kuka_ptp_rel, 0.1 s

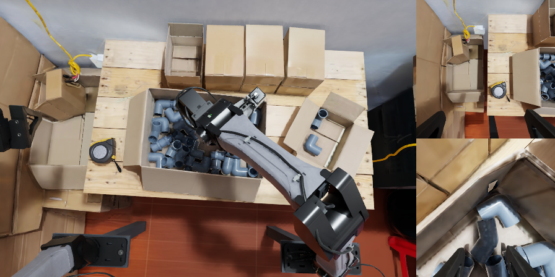R joints 45 123 98 -62 33 91, 357 -75 53, 40 -36 -85, -72 -70 -4, 50. L joints 11 76 100 -83 6 10, 280 352 301, 50 0 -86, 0 -100 0, 92. Camera 154 -2 753, 21 0 -98, 3 -100 0

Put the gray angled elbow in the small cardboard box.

R: PTP_REL {A1 -0.16, A2 0.07, A3 -0.25, A4 0.43, A5 0.00, A6 -0.20}
R: GRIP(50.2)
